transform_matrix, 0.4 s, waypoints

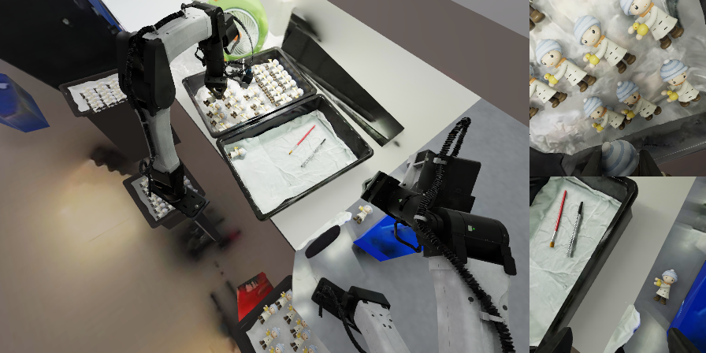R 237 -207 226, 51 30 -81, 10 -95 -29, 70. L 344 369 145, -5 4 -100, -84 -54 2, 27. Camera -84 -90 721, 38 24 -90, 54 -84 0
right matrix: 0.856 0.102 0.507 0.237 -0.064 -0.952 0.300 -0.207 0.513 -0.289 -0.808 0.226; gripper: 0.070
left matrix: 0.537 -0.842 -0.050 0.344 -0.842 -0.539 0.038 0.369 -0.059 0.022 -0.998 0.145; gripper: 0.027

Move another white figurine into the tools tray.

right matrix: 0.856 0.103 0.507 0.237 -0.063 -0.952 0.300 -0.207 0.513 -0.289 -0.808 0.226
left matrix: 0.514 -0.857 -0.035 0.376 -0.856 -0.515 0.043 0.424 -0.055 0.008 -0.998 0.116; gripper: 0.015
